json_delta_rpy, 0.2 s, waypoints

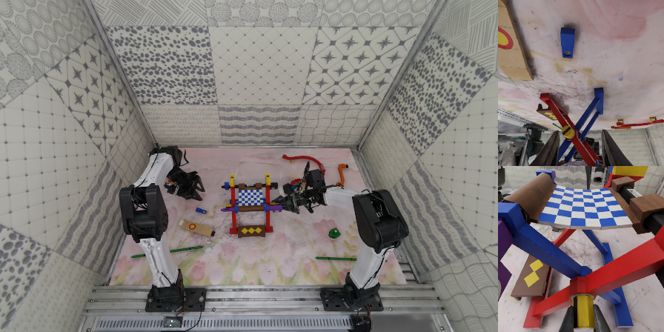R 323 -57 98, -4 94 -34, 100 6 5, 18. L 355 253 124, -7 -52 -85, 99 -14 1, 41. Camera -118 57 881, 64 -1 -77, 0 -100 0

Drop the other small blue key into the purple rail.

{"right": {"position": {"x": 0.5, "y": 0.1, "z": -0.6}, "rotation": {"roll": 0.0, "pitch": 0.2, "yaw": 0.1}, "grip": 0.00}, "left": {"position": {"x": -1.8, "y": 32.9, "z": -43.0}, "rotation": {"roll": 7.4, "pitch": -1.2, "yaw": -4.8}, "grip": 0.46}}
